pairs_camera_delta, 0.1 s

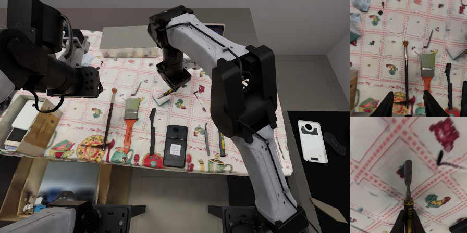R -3 -101 615, 1 45 89, 58 72 -37, 11. L -220 -74 463, 2 2 100, 100 1 -2, 42. Camera 551, -1 -43 -90

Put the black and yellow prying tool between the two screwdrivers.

R: position x=+0 y=-1 z=-3 rotation rx=+0.4 ry=+0.2 rz=-0.2 grip=-11 | L: rotation rx=+0.1 ry=+0.0 rz=+0.0 grip=+1
